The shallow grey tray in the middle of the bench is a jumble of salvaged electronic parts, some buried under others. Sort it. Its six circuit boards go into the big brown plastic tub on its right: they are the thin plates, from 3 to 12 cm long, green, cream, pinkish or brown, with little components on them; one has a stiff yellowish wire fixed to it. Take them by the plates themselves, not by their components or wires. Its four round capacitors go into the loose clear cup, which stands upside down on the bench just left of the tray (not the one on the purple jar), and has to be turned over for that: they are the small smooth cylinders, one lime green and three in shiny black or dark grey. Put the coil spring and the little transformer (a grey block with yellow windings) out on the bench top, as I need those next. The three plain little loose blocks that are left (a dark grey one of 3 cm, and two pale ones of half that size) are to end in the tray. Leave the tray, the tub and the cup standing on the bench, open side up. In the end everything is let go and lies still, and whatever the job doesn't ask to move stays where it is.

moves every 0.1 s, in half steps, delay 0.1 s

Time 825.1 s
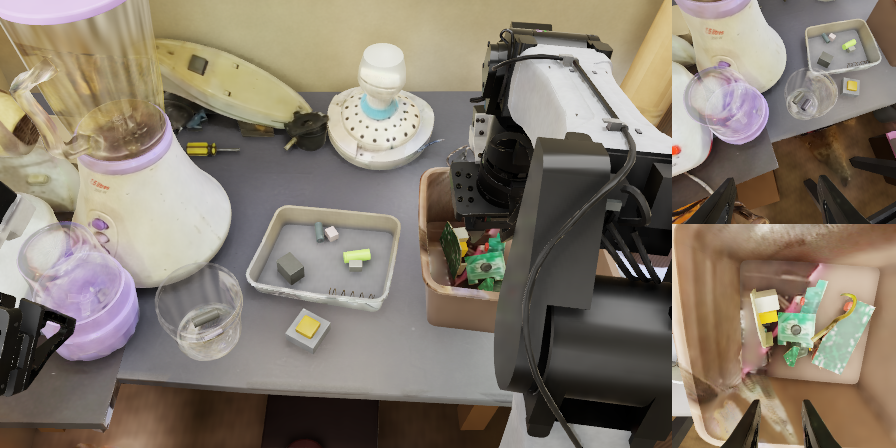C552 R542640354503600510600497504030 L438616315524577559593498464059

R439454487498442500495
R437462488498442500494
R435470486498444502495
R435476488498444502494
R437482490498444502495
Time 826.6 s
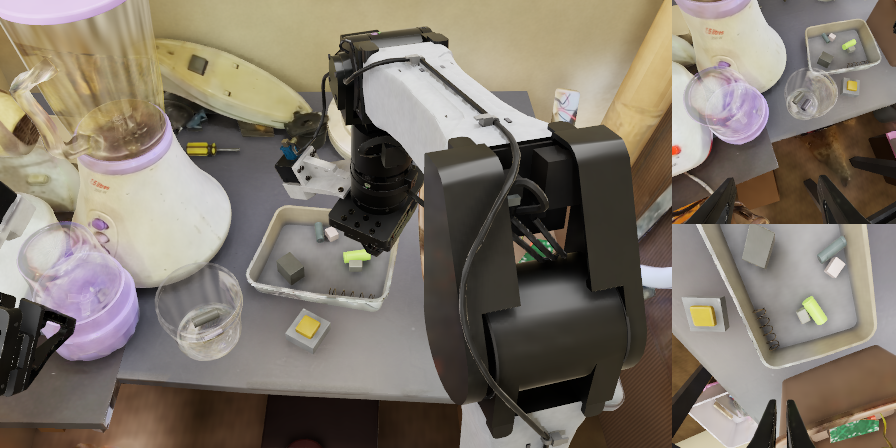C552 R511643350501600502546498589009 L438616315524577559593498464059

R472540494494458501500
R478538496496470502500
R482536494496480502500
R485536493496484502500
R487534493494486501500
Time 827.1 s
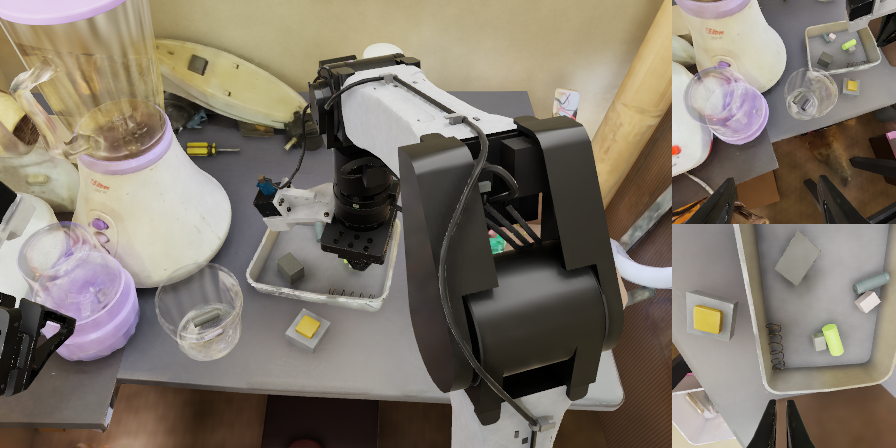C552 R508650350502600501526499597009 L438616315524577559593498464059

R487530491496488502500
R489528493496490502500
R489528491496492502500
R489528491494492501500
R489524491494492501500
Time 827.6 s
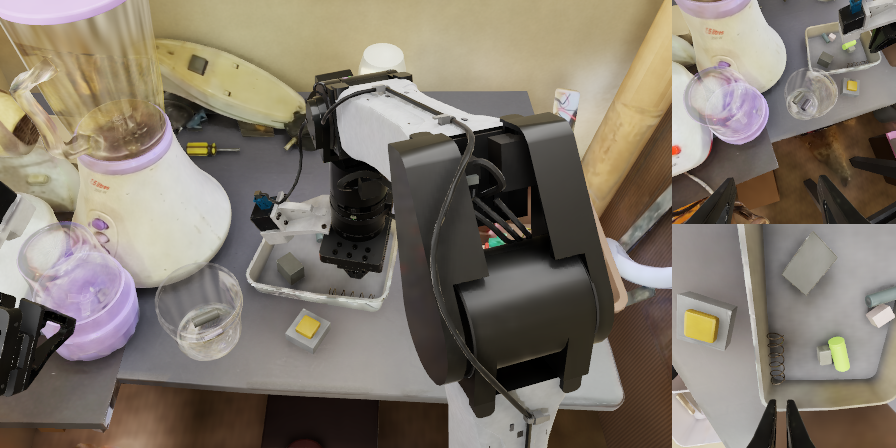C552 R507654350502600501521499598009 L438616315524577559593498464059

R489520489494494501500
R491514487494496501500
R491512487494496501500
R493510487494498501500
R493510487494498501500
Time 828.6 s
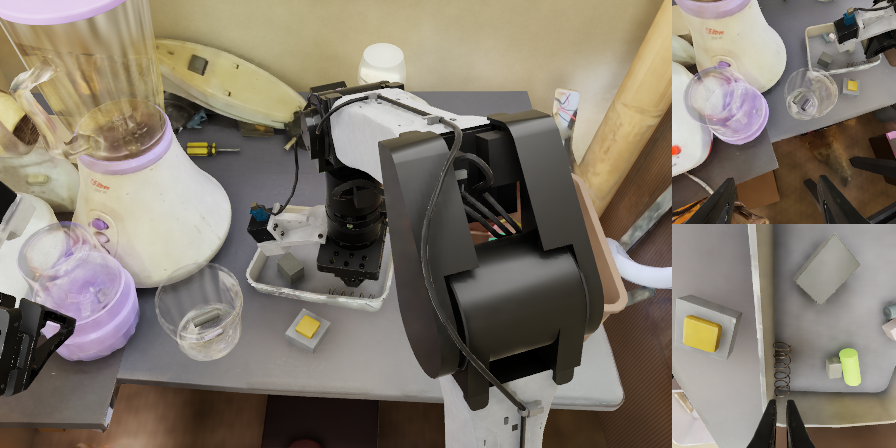C552 R506657349502600498518501598009 L438616315524577559593498464059

hold
hold
hold
hold
R500510498500500500495
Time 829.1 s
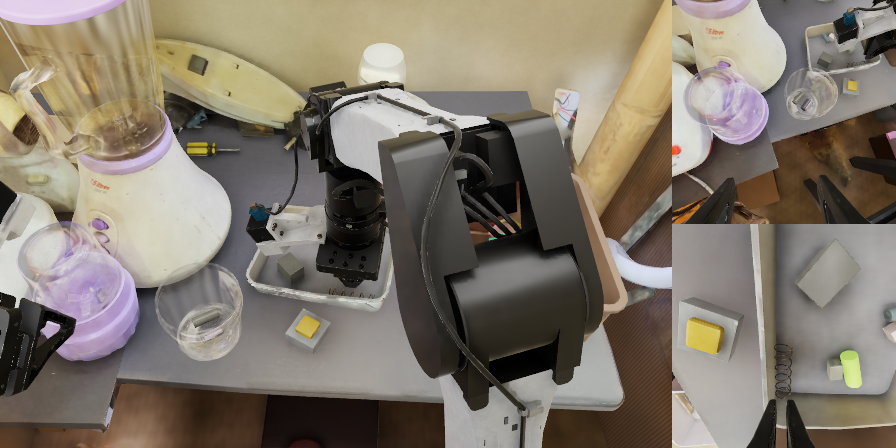C552 R505657349501600498518502598009 L438616315524577559593498464059

R500522496500500500495
R500522498
R498522504
R497520512
R497520510
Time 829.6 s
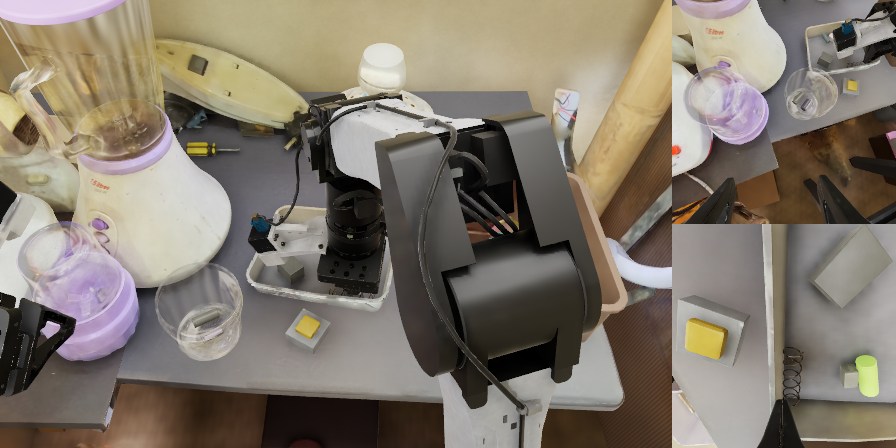C552 R506660347501600496518503598000 L438616315524577559593498464059

R497520510
R497520510
R497520508
R497516508
R497512508
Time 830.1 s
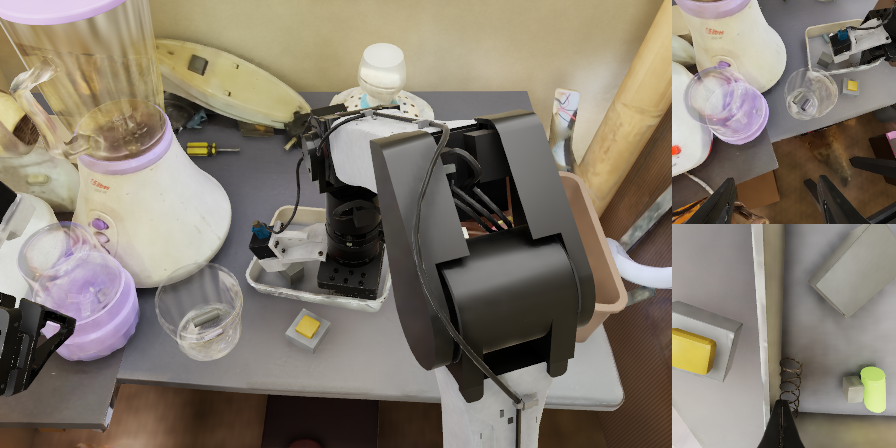C552 R506663348501600497518503598000 L438616315524577559593498464059

R497510508
R499508506
R499508506
R499508506
R499508506
R499508506
R499508506
R500506504
R500506504
R501506510
R503506516
R500506518
R502506524
R502506528
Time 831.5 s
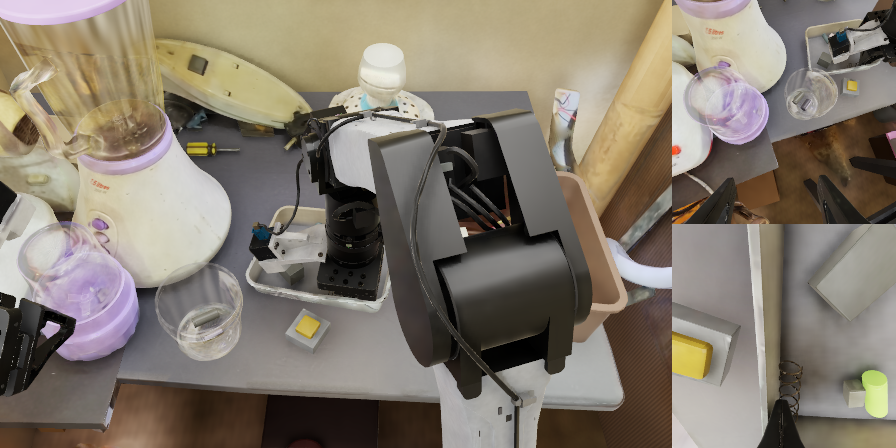C552 R506664348501600496518503598000 L438616315524577559593498464059

R504506528
R501506532
R503506536
R503506536506500501500
R503506532506502501500
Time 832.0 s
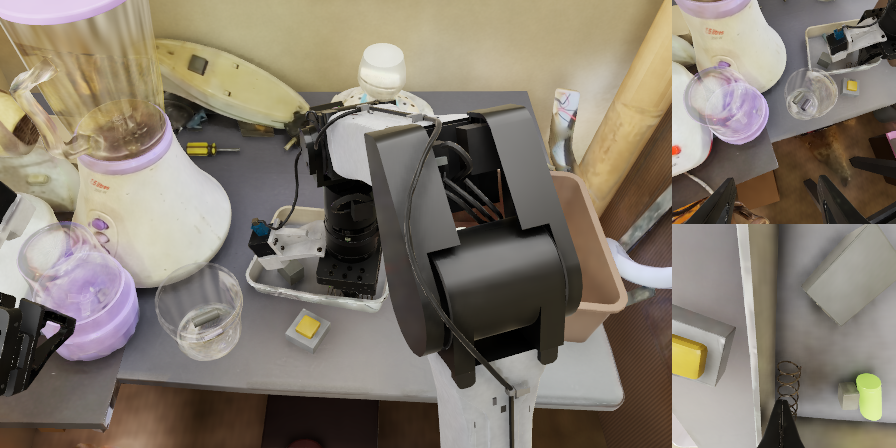C552 R505664349501600494517505598000 L438616315524577559593498464059

R506506529506502501500
R506506527508502501500
R506506527508502501500
R506506527508502501500
R506506527508502501500
R506506527508502501500
R506506527508502499500
R505506531508502499500
R507506535508502499500
R507506535508502499500
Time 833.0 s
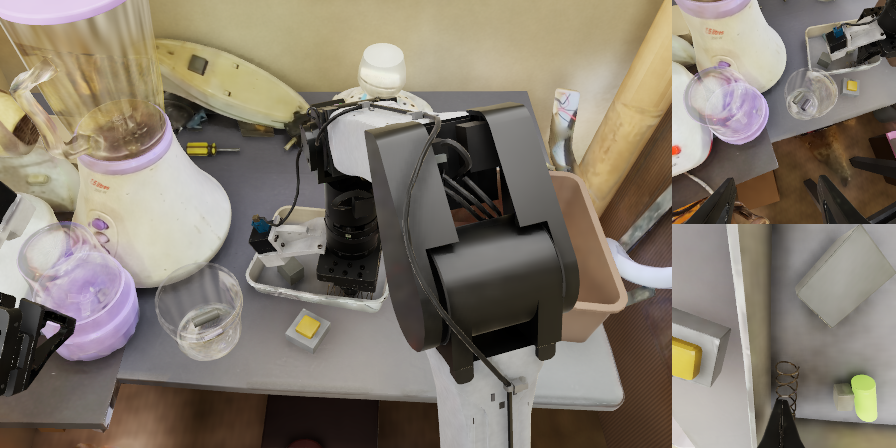C552 R505664350501600494517506598000 L438616315524577559593498464059

R507506533508502499500
R508506529508502499500
R508506529508502499500
R508506529508502499500
R508506529508502499500
R508506529508502499500
R508506529508502499500
R505500516508502499506
R501494506508502499506
R500492500508502499506
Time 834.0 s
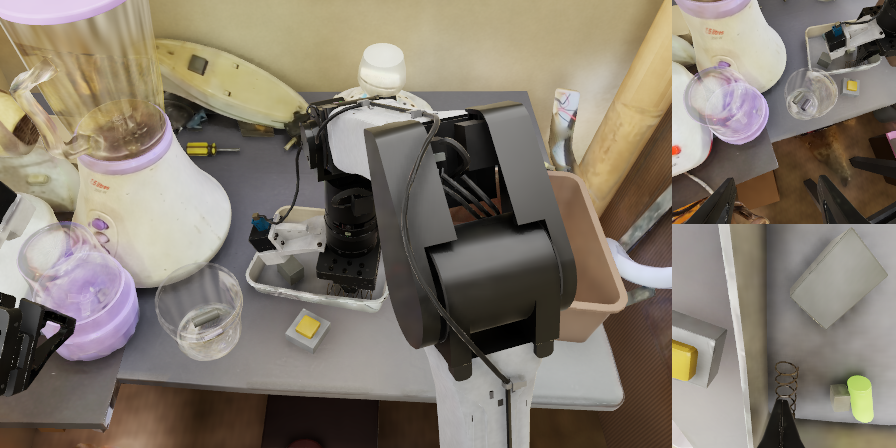C552 R505664350501600494517506598001 L438616315524577559593498464059

R504478504508502499507
R505466510506502499507
R507462517506502499522
R510458521508502499519
R510462521508502499510
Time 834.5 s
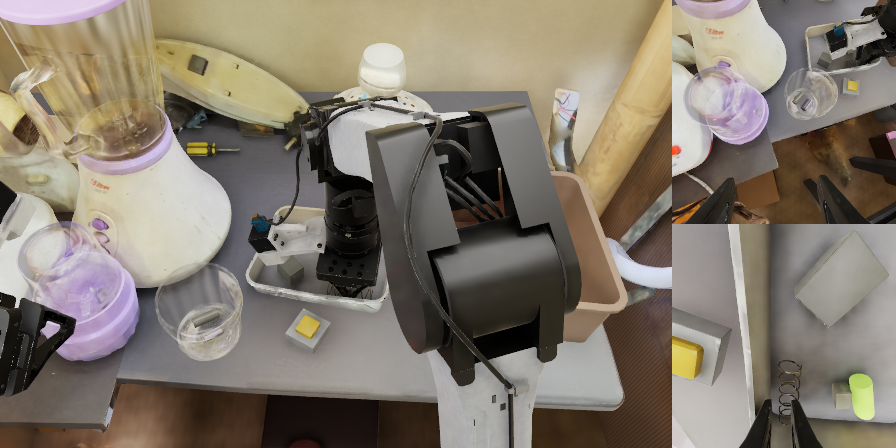C552 R505663350500600495517505598020 L438616315524577559593498464059

R509468515506502499500
R507470513
R507470513506502499500
R507470515506502499500
R507470515506502499500
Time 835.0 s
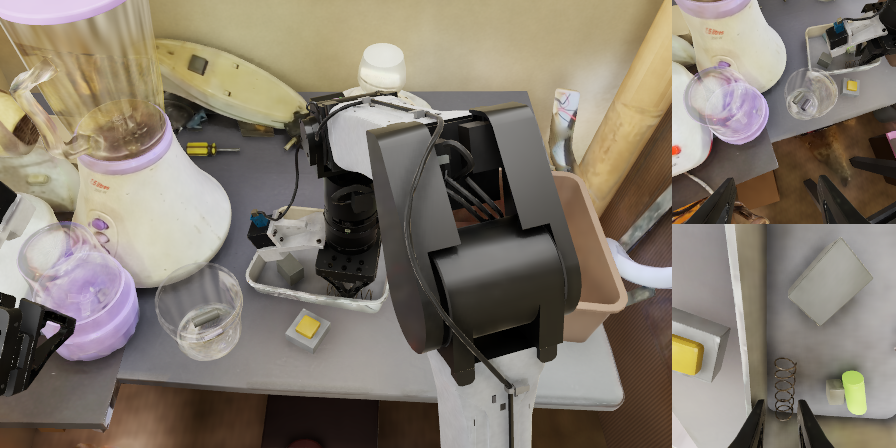C552 R505662351500600495517505598024 L438616315524577559593498464059

R507474513506502499500
R507482507
R506486503
R504490502
R502494504
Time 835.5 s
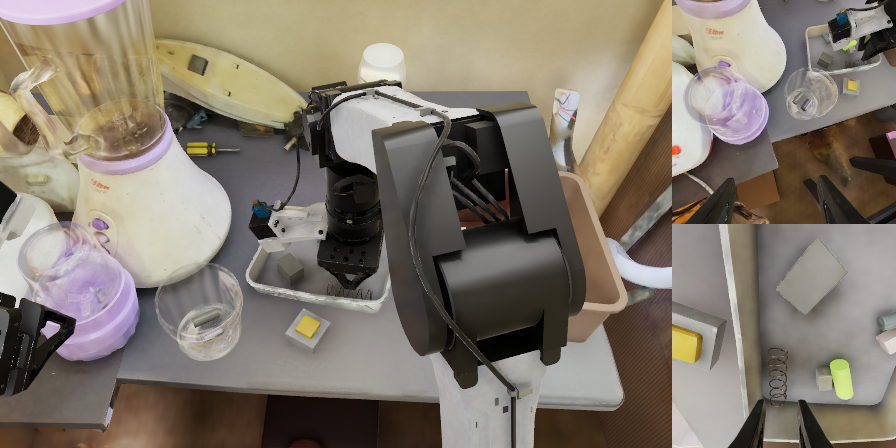C552 R506659352501600497517503598024 L438616315524577559593498464059

hold
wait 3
R496512500
R494524497502502500500
R494538497
R496552496
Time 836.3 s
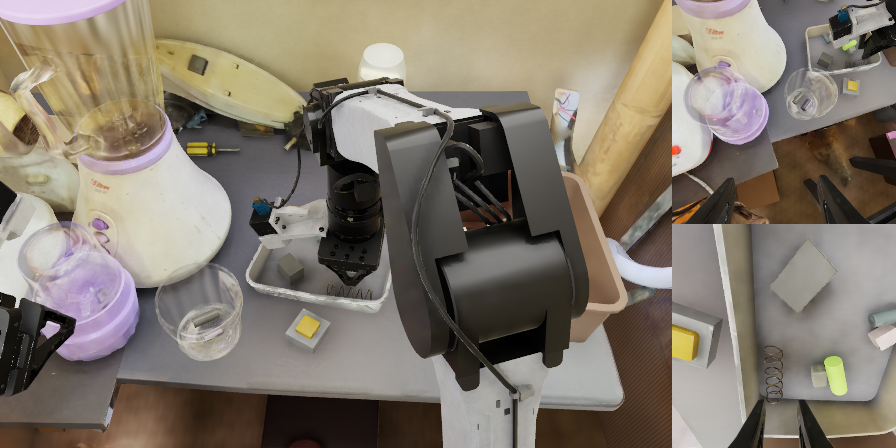C552 R506659353501600499518501598024 L438616315524577559593498464059

R498552496
R498548496
R499544494
R499542492494502497500
R501540488492502497500
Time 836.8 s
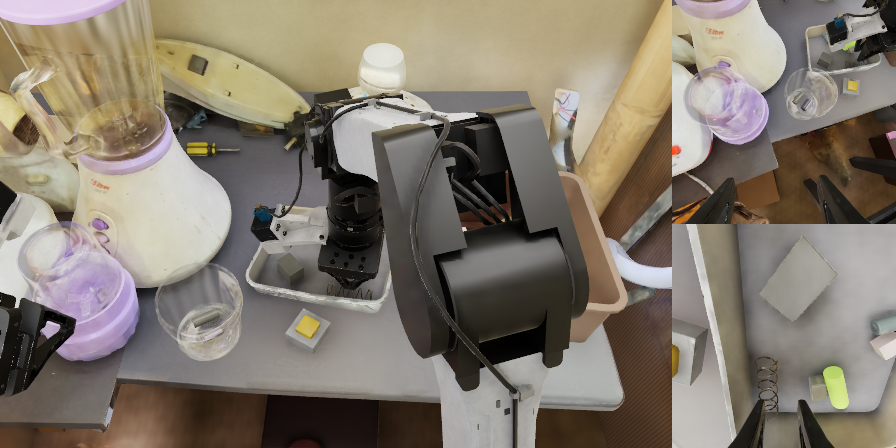C552 R505662354500600502519498598025 L438616315524577559593498464059

R501538486492502497500
R501538486492500497495
R501536486492500497495
R501536484490500497494
R501532484492500497494
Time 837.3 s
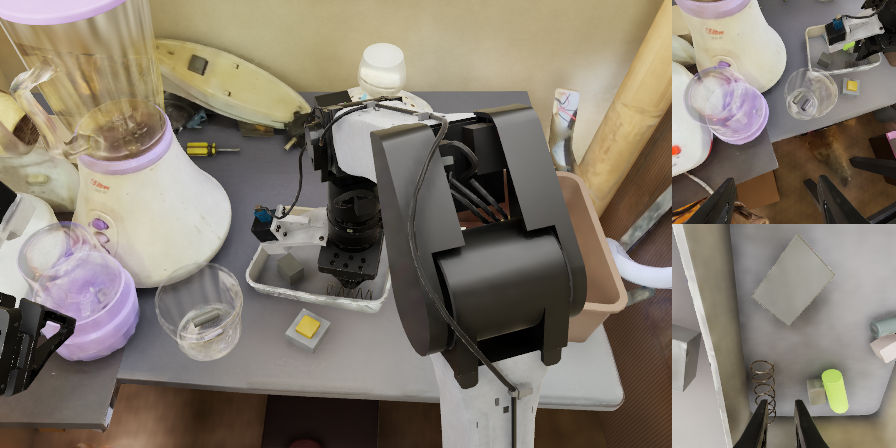C552 R506663354500600502519498598020 L438616315524577559593498464059

R501526488494500499494
R501524490494500499494
R501524490494500499495
R503524492494500497495
R503524492496500498495
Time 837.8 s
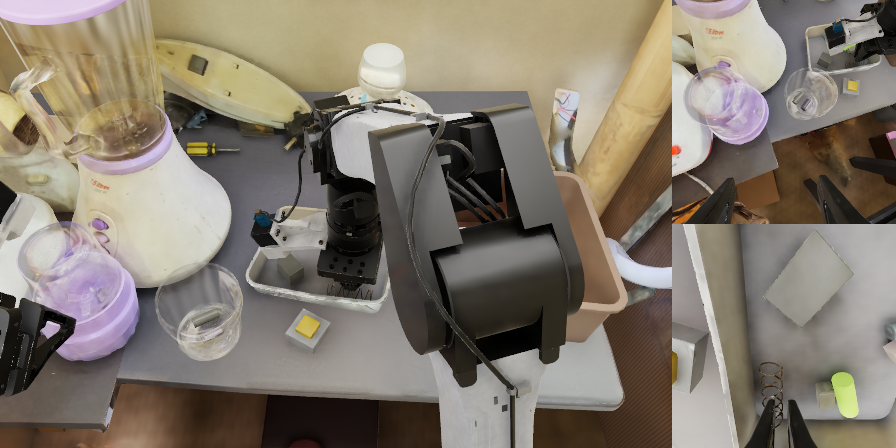C552 R505664353500600500519500598009 L438616315524577559593498464059

R503524494496500498495
R502524498
R502524500
R502524500
R502524500
R502512500
R502502500
R502472500
R502442502
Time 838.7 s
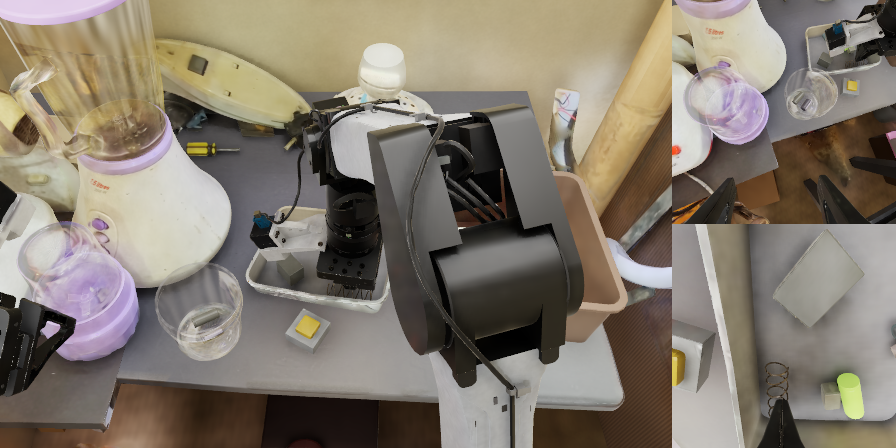C552 R505664352500600499519501598000 L438616315524577559593498464059

R502444502
R500454502
R500470498
R500472500
R499474506
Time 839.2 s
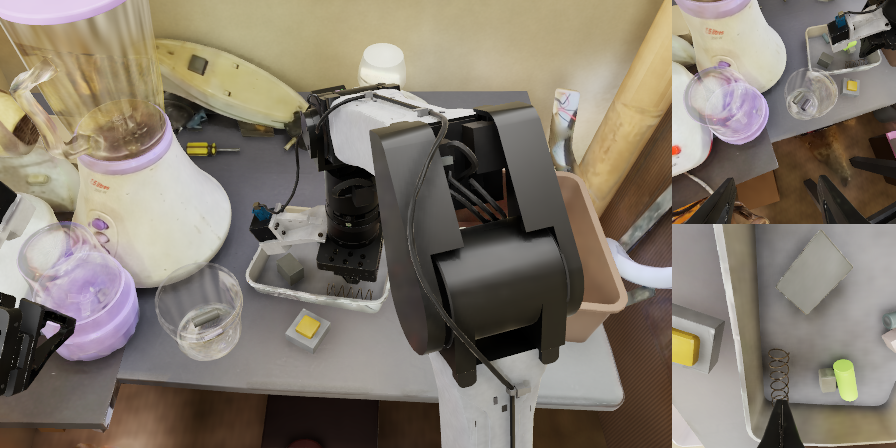C552 R506660352502600496519504598000 L438616315524577559593498464059

R497478508506500503500
R497486506
R498494504
hold
hold
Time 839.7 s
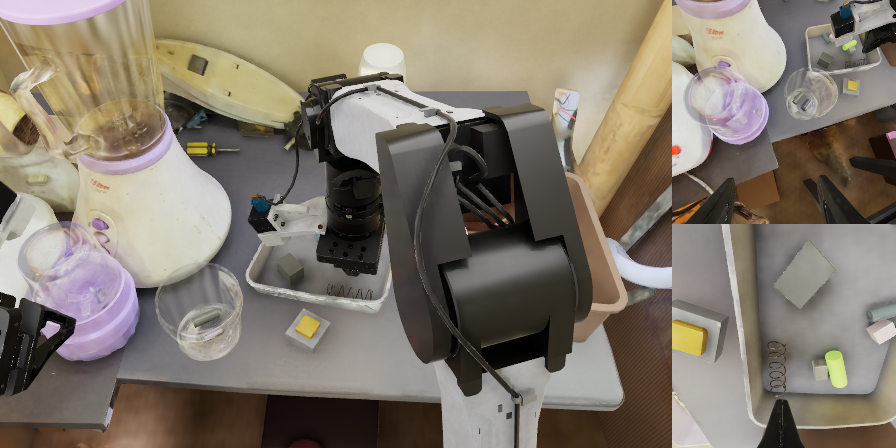C552 R506657352501600498519502598000 L438616315524577559593498464059

hold
R498508504500500500525
R495512506500498502525
R495520506500498502515
R495528506
R496538504
R498548500
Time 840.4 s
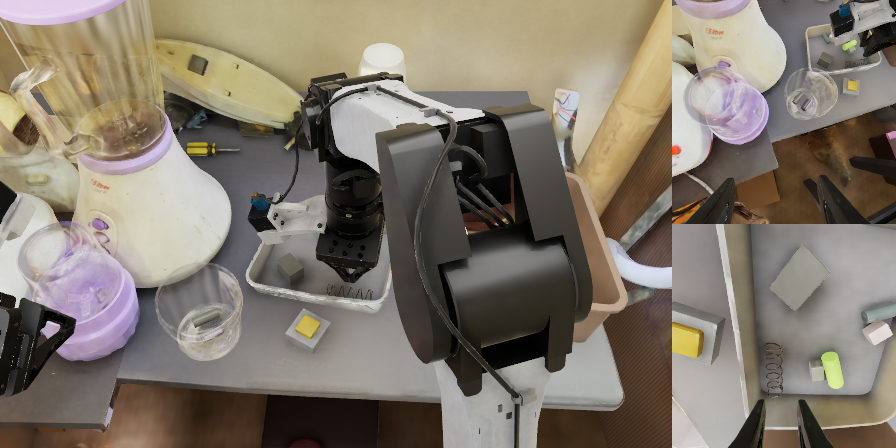C552 R505657353501600500519500598024 L438616315524577559593498464059

R499548494
R499550488494498499500
R499552488494498499500
R499548486492498499500
R499548488492498499500
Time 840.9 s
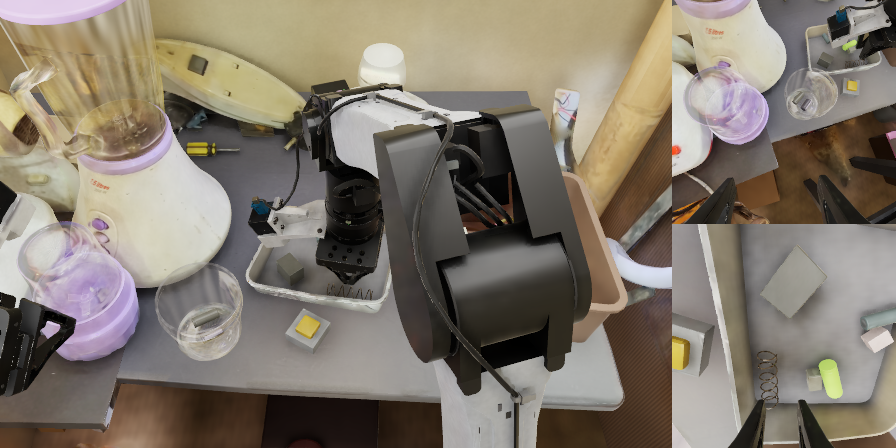C552 R505659354500600502519498598024 L438616315524577559593498464059

R499548488492498499500
R499546486492498499500
R499546486492498499500
R499546486492498499500
R499546486492498499500
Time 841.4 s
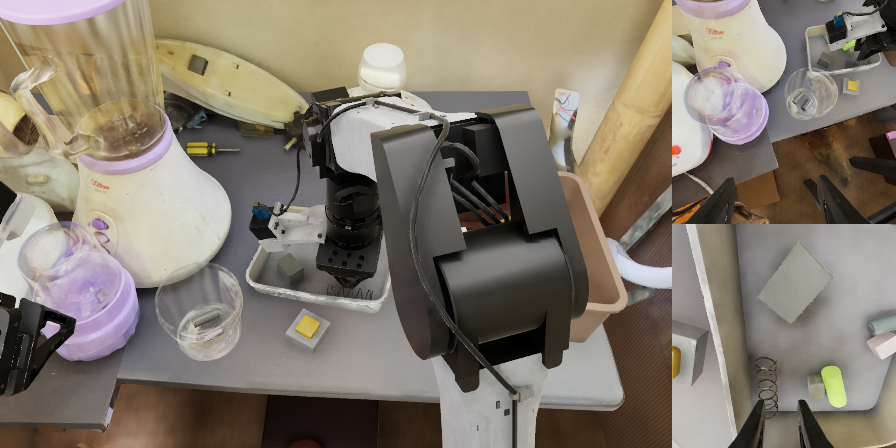C552 R505662354500600502519498598024 L438616315524577559593498464059

R499546486492498499500
R499542486492498499500
R499538486492498499500
R499536484490498499500
R499536484490498497500
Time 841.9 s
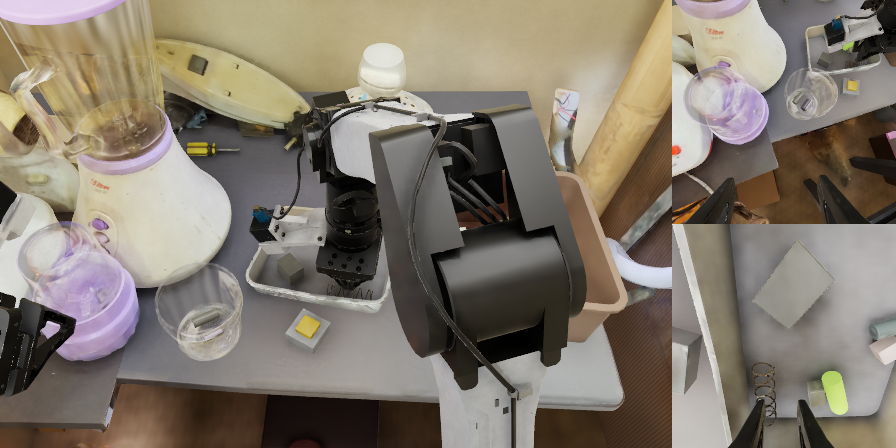C552 R505663354500600503519497598024 L438616315524577559593498464059

R499532484492498499500
R499530486492498499500
R501530486492498499500
R501530484492498499500
R501516488492498499500
R501500490492498499500
R499496488492498499500
R499492486492498499500
R497494486494498499500
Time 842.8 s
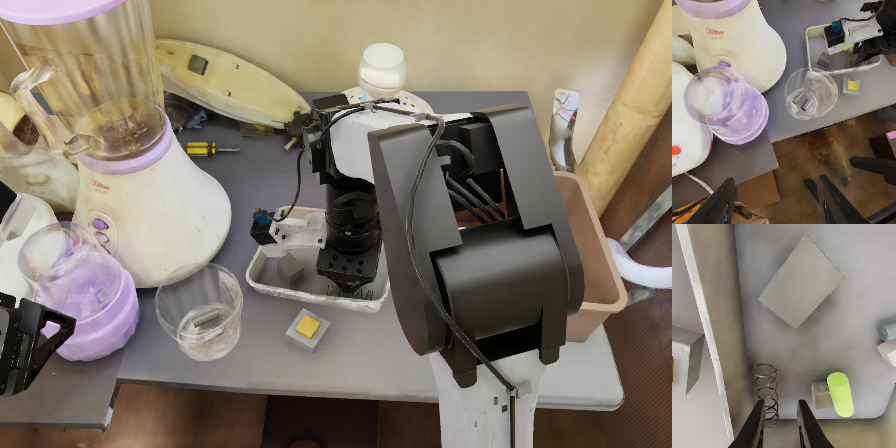C552 R505664353501600501519499598024 L438616315524577559593498464059

R495496488
R495496492
R495496493
R497496494
R497496494
R497496494
R497496494
R499496494
R498496496
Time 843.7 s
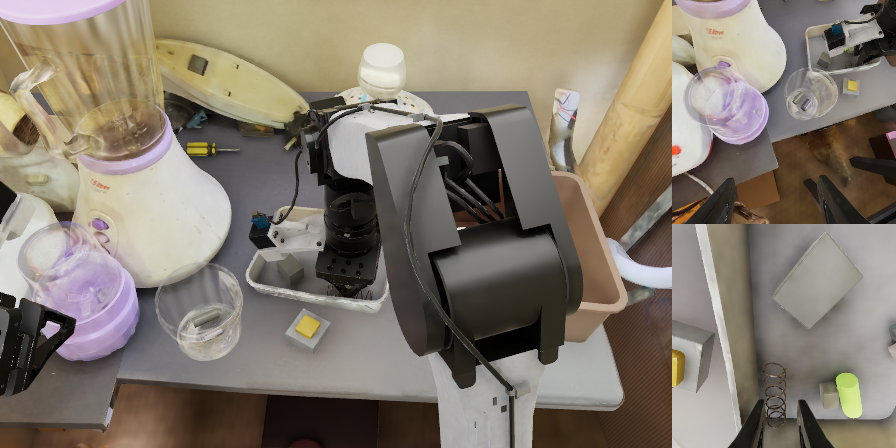C552 R505664352501600499518501598024 L438616315524577559593498464059

R498496496
R498496498
R500496500
R500496500
R500496500
R500496502
R500496502
R500496502
R500496502
hold
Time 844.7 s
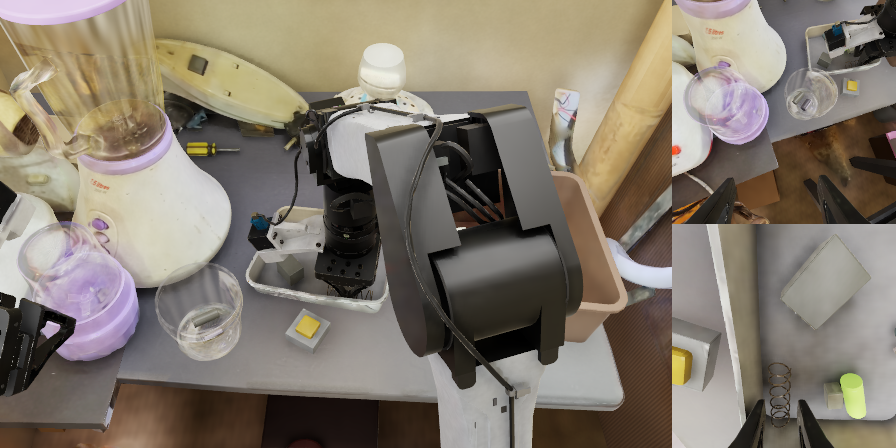C552 R505663351501600498518502598024 L438616315524577559593498464059

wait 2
R502506498
R502512498498502498500
R502518498
R502522502
R502522502
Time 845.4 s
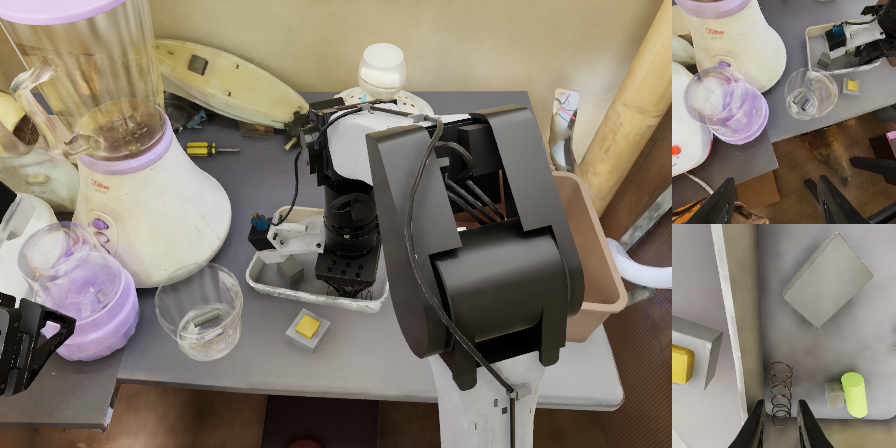C552 R505663351501600498518502598024 L438616315524577559593498464059

R502524504
R501526506
R501528506
R502530504
R504530502
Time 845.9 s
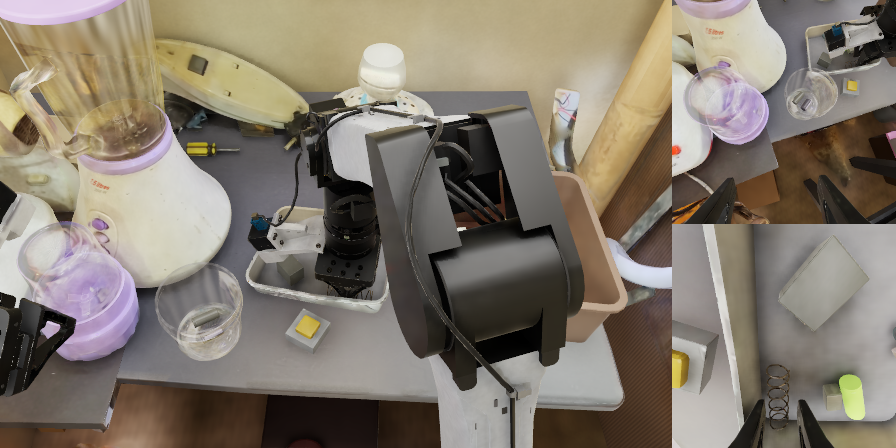C552 R505664352500600499518501598024 L438616315524577559593498464059

R504530500
R504530498
R504530498
R504530498
R504524498
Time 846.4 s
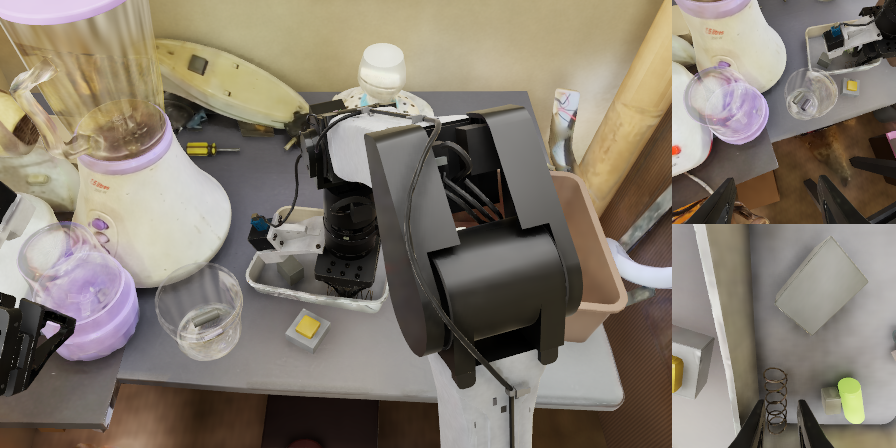C552 R505665352501600499518501598024 L438616315524577559593498464059

R504514500
R504504502
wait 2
R502500502502500500495
R502500504502500500495
R502488502500500500494
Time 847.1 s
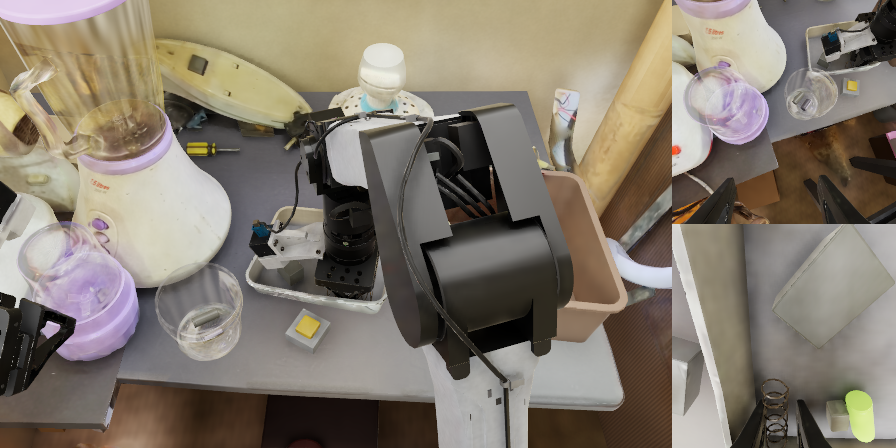C552 R505667352501600498518501598021 L438616315524577559593498464059

R500478498500500500494
R500448498498500500494
R500418498500500500494
R500422502502500500495
R498436502504500502495
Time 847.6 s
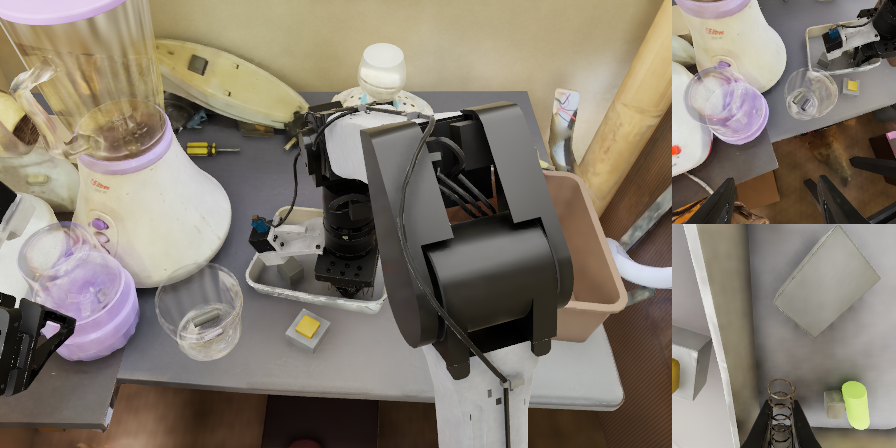C552 R505664352502600497519503598014 L438616315524577559593498464059

R500454498502500500495
R500464500502500500507
R498464504
R499466506506500503500
R499470506506500503500
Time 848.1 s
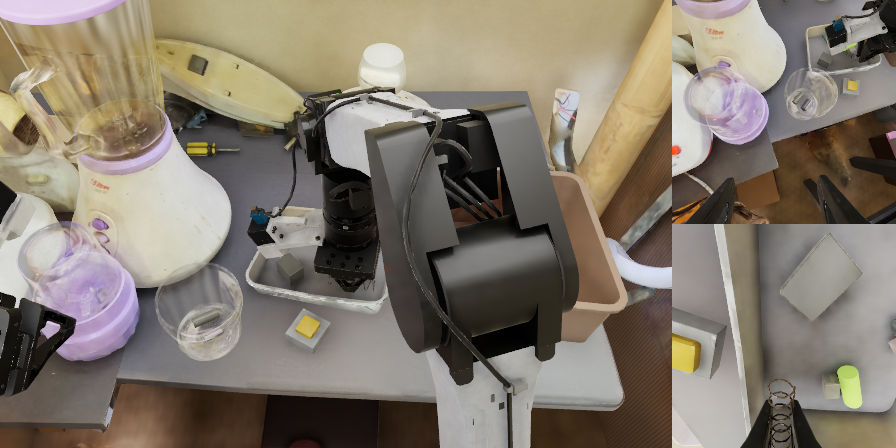C552 R505661351502600495519504598014 L438616315524577559593498464059

R499476506
R498486504
hold
hold
hold
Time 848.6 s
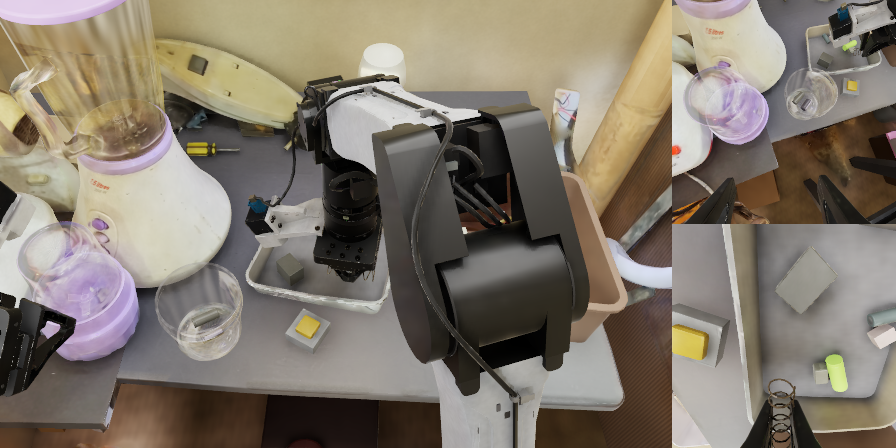C552 R505657352501600498519502598014 L438616315524577559593498464059

hold
R491482531502510504500
R484462563503520506500
R478464588505528510500
R481490585499532510500
R486516567489534509500
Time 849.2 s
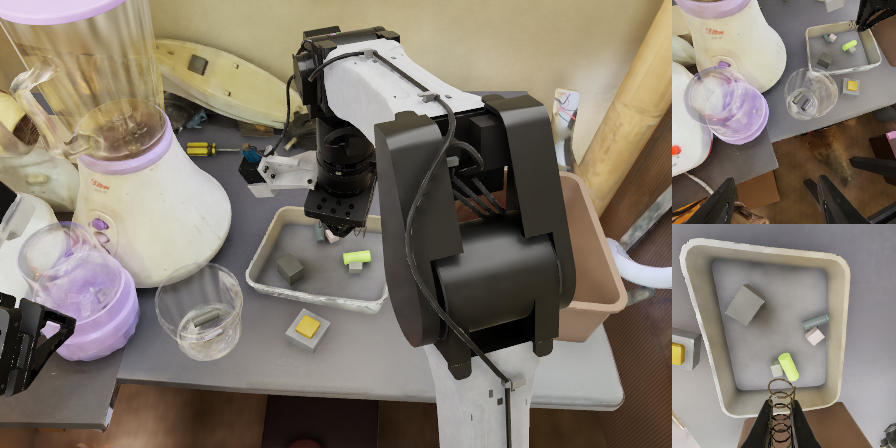C552 R502648365498600507526494596014 L438616315524577559593498464059

R491526537485526507500
R486528543489526509500
R486530551491528509500
R479534574495532512500
R485538553493526509500
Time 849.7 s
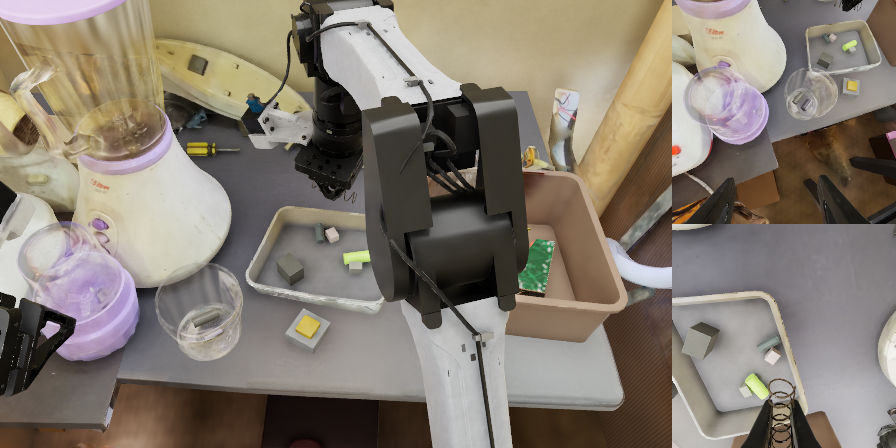C552 R499647378494599508542495591014 L438616315524577559593498464059

R488556543491526509500
R489566539491526509500
R485570553495528512500
R489562535493522507500
R492564523493518507500
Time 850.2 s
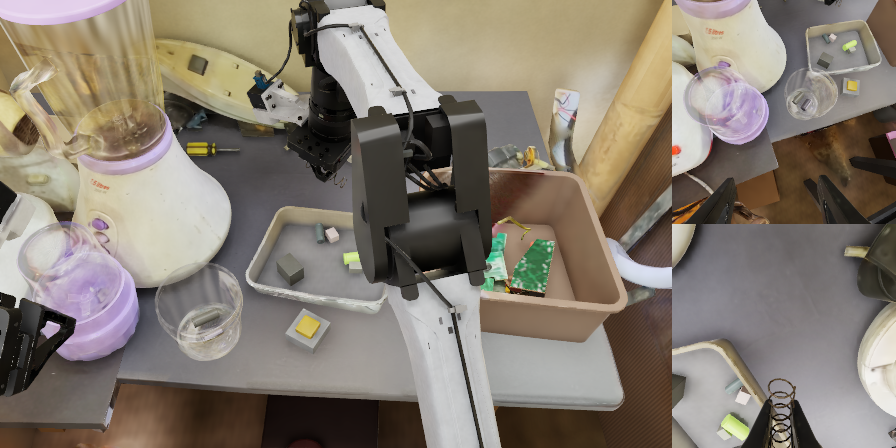C552 R497653389490599510556497583014 L438616315524577559593498464059

R493560515495516508500
R492560517497514508500
R495566516497514506500
R497572512495512506500
R497568508494510503500
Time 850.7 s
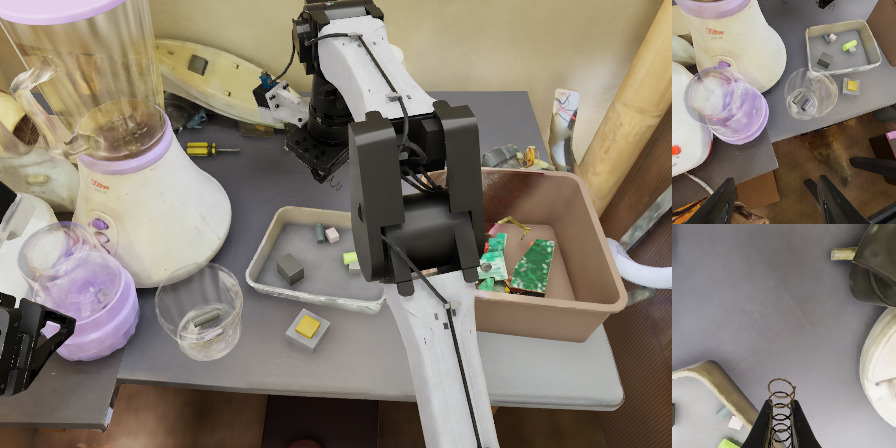C552 R496657392489599511562498578014 L438616315524577559593498464059

R497564508496506504500
R497562506496504504500
R498562504496502504500
R498560504
R498556504
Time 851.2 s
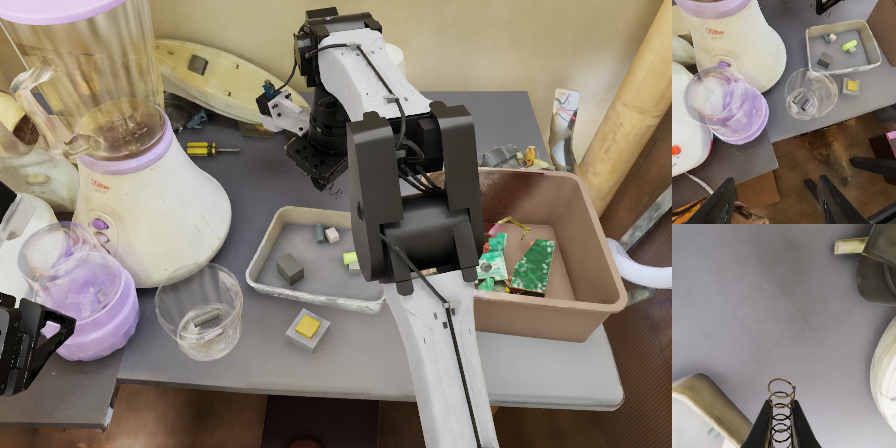C552 R496661392488599511564499577014 L438616315524577559593498464059

R498554502496502502500
R498552500494502501500
R500552498494502501500
R498548500494502501518
R498546500494502501518
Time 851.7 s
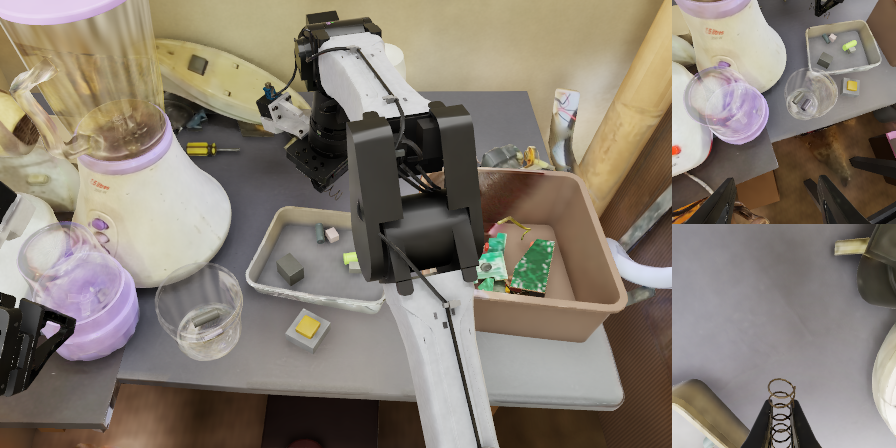C552 R496663393488599512564499577017 L438616315524577559593498464059

R500542498494502501511
R500526498
R500508500
hold
hold
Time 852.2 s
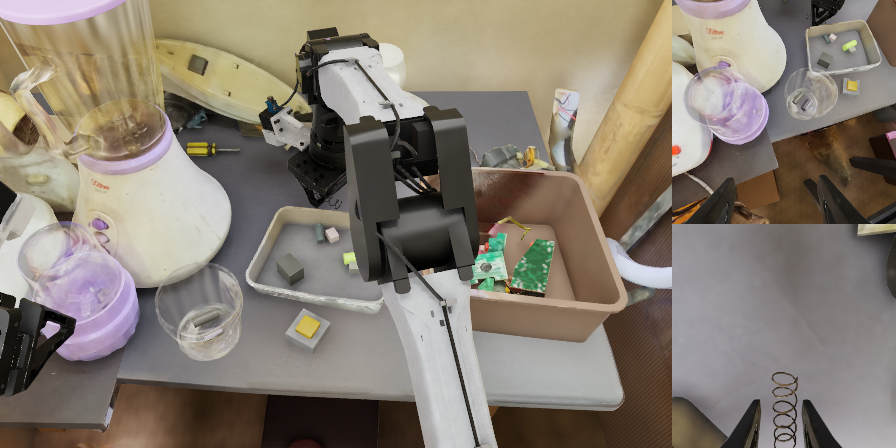C552 R496668392488599509565501576031 L438616315524577559593498464059

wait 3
R500480502 L523494518510506505500
R500460502 L545486538517514508500
R500458502 L545486538517514508500
R502434498 L545490542521516508500
R507420489 L542500548521516508500
R507412485 L546504550522520506500
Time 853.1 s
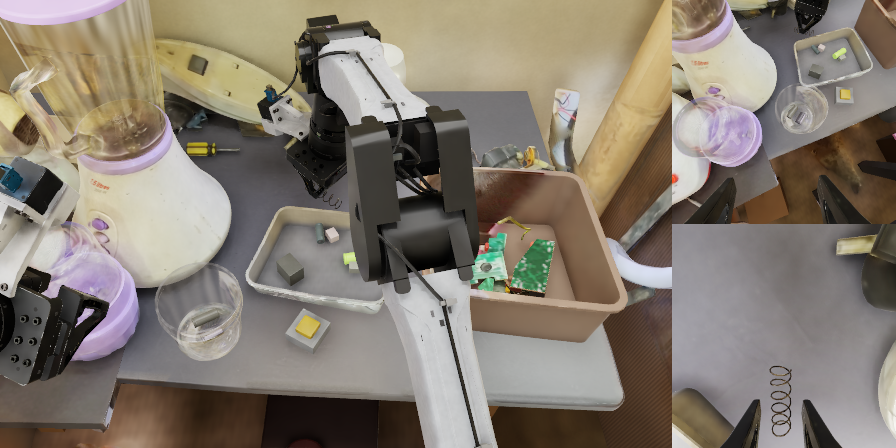C552 R495663393487599510565501576031 L446615320527574562589506455059

R516404473504504502500 L547506554523522508495
R526404458506506505500 L545510558525522508495
R533400449507508507500 L547514558523522508494
R536394455519510510500 L547516562523524508492
R538402455527512512500 L544520566523524510492
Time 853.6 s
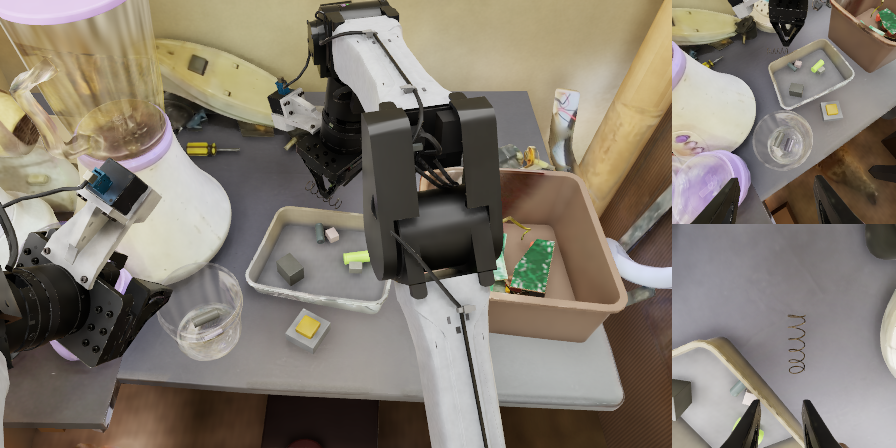C552 R500654385487599506568505573031 L458620327537568563579513440051

R541420447529512515500 L544530568521524510500
R540428453531514515500 L546534568515524511492
R540432461533514515500 L546530570515524511495
R540434461533514515500 L546528570515526513500
R522442482529508511500 L528518553513516511500
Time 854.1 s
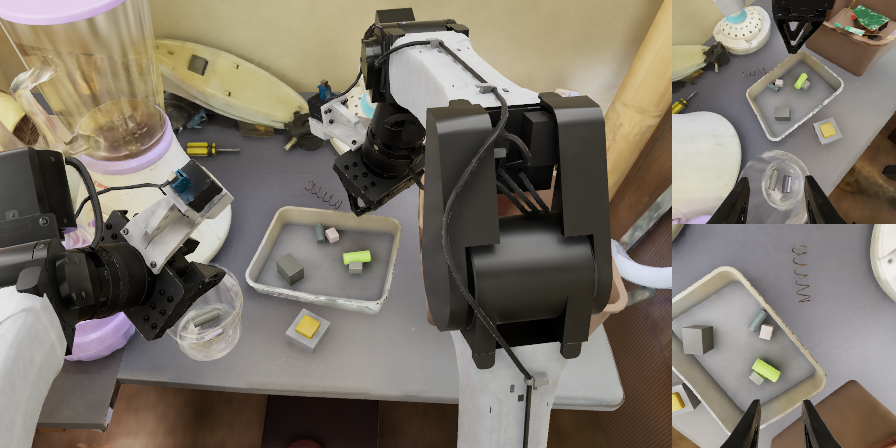C552 R510646370482597515575504566031 L470627337548566558564519426040

R522440480527508510500 L526520550509516513495
R527442472527508510500 L532522553507520515495
R537442449525512512500 L545532560503526516494
R543432446527512512500 L545530562503528516492
R543428450529512513500 L539526562502528518493
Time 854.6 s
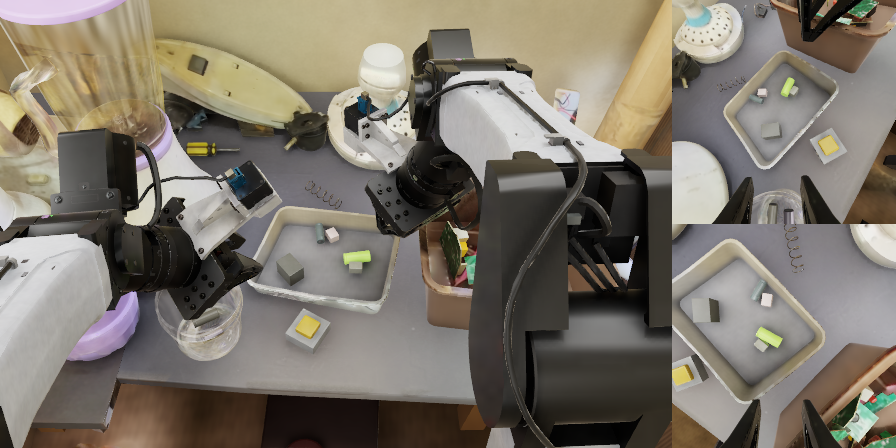C552 R518641359478594525580503560031 L479636344553570547551518416033

R541434449527510512500 L537528559502528518500
R523450466521506508500 L524518544503518514500
R523452464519504508500 L523524534497518514495
R526454456521504508500 L525530530493520515495
R535450441521506510500 L533538539488524517500
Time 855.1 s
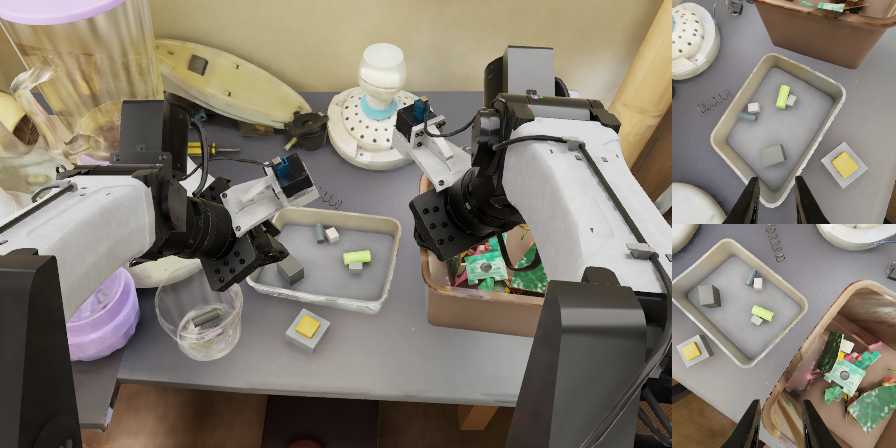C552 R526634350475589537586503552031 L485641352555575537537518409025

R542442435522506506500 L535548533484526517500
R536440437520500506500 L532550525482526517500
R528452436514496505500 L526546520482524517500
R515466445508494503500 L519536512487520513500
R499478464504490502500 L517536508485514513500
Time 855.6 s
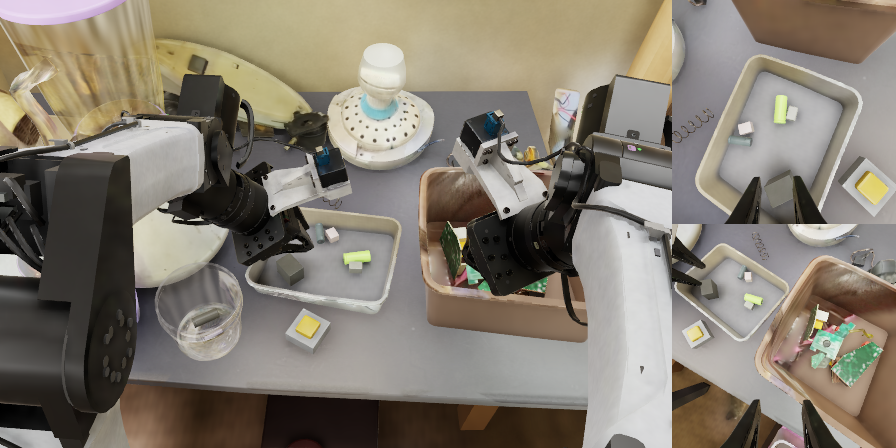C552 R537626339475584548590502544031 L492648360554582521521511403024

R488486479504490500500 L518538506485510511500
R487488487504490500500 L517538510485508511500
R489486491504492498500 L516536505487506509500
R491486493506494499500 L512532505487506509500
R491486493506494499500 L510526505489504507500
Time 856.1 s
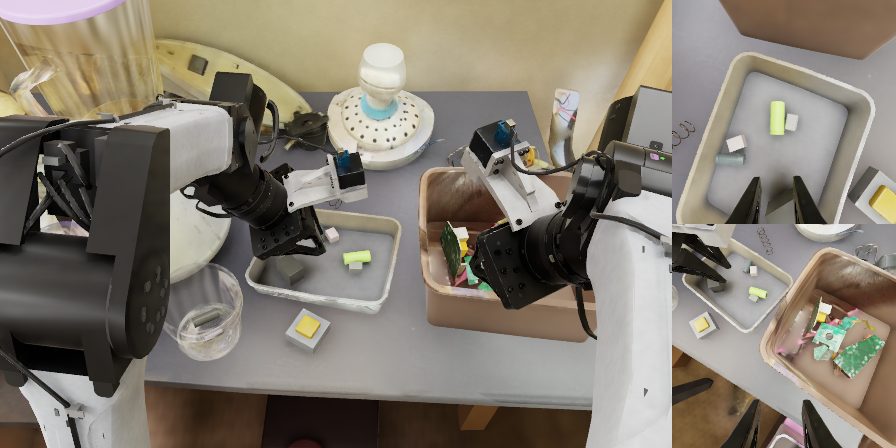C552 R537625336473584547589503546031 L496654361552585511516504401024

R494486495506496499500 L510526505491504507500
R496490498 L510526503491504507500
R498496498 L510526503491504507500
L508522505491504507500
L504518500493502505500
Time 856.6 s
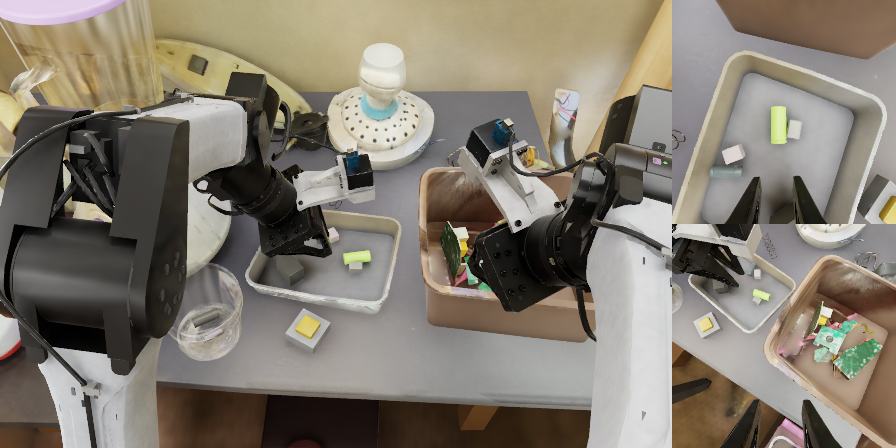C552 R536624335472583548588501548031 L497656363550586507514500401024

L502514498495502506500
L502514496495502506500
L502514496496502504500
L502512498
L500510498
